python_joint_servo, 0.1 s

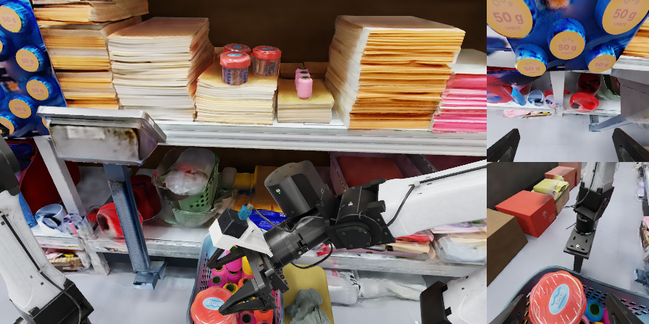R joints 69 71 37 -1 -36 -22, 30 50 -93, -31 83 -46, 94 35 0, 81. L joints 64 91 94 -61 50 47, 278 577 40, 83 -4 -56, -1 -100 6, 94. Camera -246 -4 305, 84 5 -53, 5 -100 -2
right.servo_j([1.207, 1.243, 0.649, -0.009, -0.631, -0.388])
right.gripper.move(0.081)
left.servo_j([1.109, 1.592, 1.634, -1.069, 0.868, 0.827])
left.gripper.move(0.094)

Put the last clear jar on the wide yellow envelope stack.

right.servo_j([1.215, 1.250, 0.599, 0.046, -0.661, -0.395])
left.gripper.move(0.095)
